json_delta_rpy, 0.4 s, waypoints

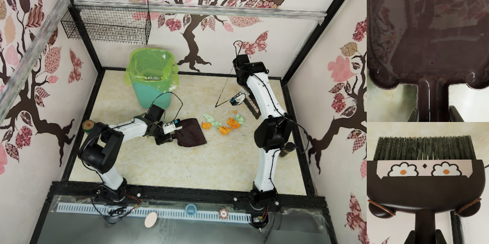R 454 -302 219, 29 -57 -77, 89 46 0, 21. L 283 103 35, 16 -48 -86, -93 -36 3, 29. Camera -177 28 983, 51 1 -86, 5 -100 2

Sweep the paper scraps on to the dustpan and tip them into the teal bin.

{"right": {"rotation": {"roll": -0.1, "pitch": 0.1, "yaw": 0.0}, "grip": 0.00}, "left": {"position": {"x": 1.1, "y": 3.4, "z": -11.8}, "rotation": {"roll": 1.3, "pitch": -0.7, "yaw": 0.8}, "grip": 0.00}}
